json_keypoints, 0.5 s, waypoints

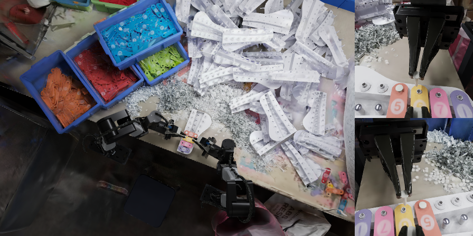R 209 -66 74, 12 94 -32, 99 -13 -1, 9. L 206 -5 72, 7 -97 -24, -100 -8 2, 9. Camera 51 -40 1408, 16 7 -98, 41 -91 0
{"right": {"points": [195.3, -178.4, 112.3, 195.0, -63.8, 74.0, 223.8, -67.5, 73.6]}, "left": {"points": [197.4, 111.8, 100.1, 191.9, -5.7, 72.1, 220.8, -3.3, 71.5]}}

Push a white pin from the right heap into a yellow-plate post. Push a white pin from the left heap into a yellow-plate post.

{"right": {"points": [194.8, -178.0, 108.7, 196.3, -63.9, 70.0, 218.9, -66.7, 69.3]}, "left": {"points": [196.7, 110.3, 101.2, 193.2, -7.1, 73.9, 216.6, -5.3, 73.4]}}
